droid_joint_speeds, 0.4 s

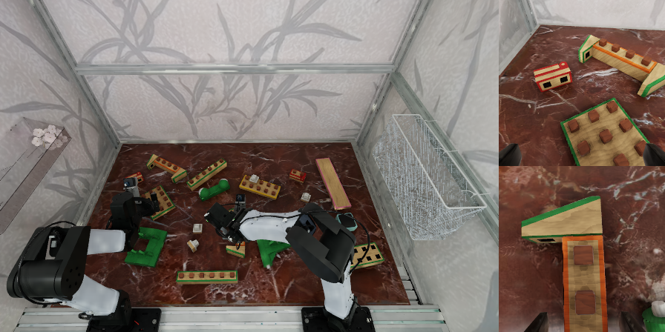R joints 55 110 66 -29 26 54, 284 -22 43, 51 -3 -86, -5 -100 0, 53. L joints 1 88 23 40 -10 -2, 384 340 94, 89 19 -43, 19 -98 -4, 93. Camera -130 -57 876, 64 0 -77, 0 -100 -1

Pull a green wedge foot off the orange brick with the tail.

[-0.02, 0.07, -0.01, 0.09, -0.01, -0.02, 0.44, 0.00, 0.00, 0.00, 0.00, 0.00, 0.00, 0.00]
